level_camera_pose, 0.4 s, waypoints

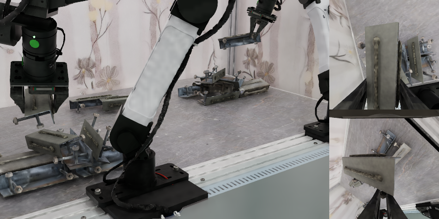R 309 188 1439, -32 95 7, 89 32 -32, 13. L -249 240 776, -20 90 40, 95 8 30, 56. Camera 401, 0 30 95, 100 0 0
R577547610468595507589532468013 L438560444480590540595508530056

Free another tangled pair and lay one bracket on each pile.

R581565608469595492589526462000 L430570435472588537585505552015
